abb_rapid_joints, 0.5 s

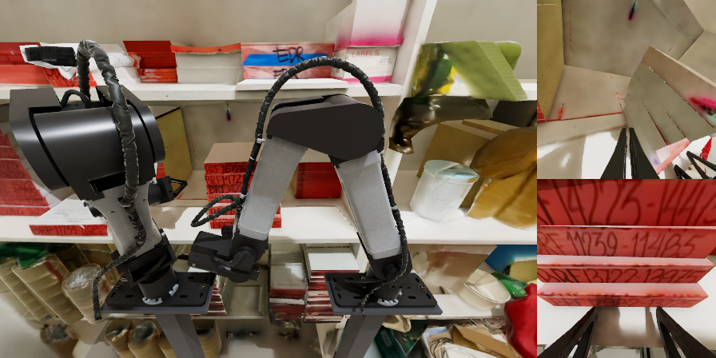R joints 86 116 45 -2 71 72, 178 66 28, 95 3 -31, 4 -100 2, 74. L joints 44 64 10 19 68 8, 257 263 124, 87 -45 -22, -33 -84 43, 6. Camera -249 2 430, 87 0 -49, 1 -100 0
T_ROB_R: MoveAbsJ [86.3,116.4,44.5,-2.0,71.2,72.1], vmax, fine, tool0;
T_ROB_R: g_MoveTo 74.5;
T_ROB_L: MoveAbsJ [44.3,63.7,9.6,18.6,67.8,7.6], vmax, fine, tool0;
T_ROB_L: g_MoveTo 6.1;

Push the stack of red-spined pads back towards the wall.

T_ROB_R: MoveAbsJ [81.4,116.2,46.5,-0.2,75.0,72.2], vmax, fine, tool0;
T_ROB_R: g_MoveTo 74.8;
T_ROB_L: g_MoveTo 7.2;
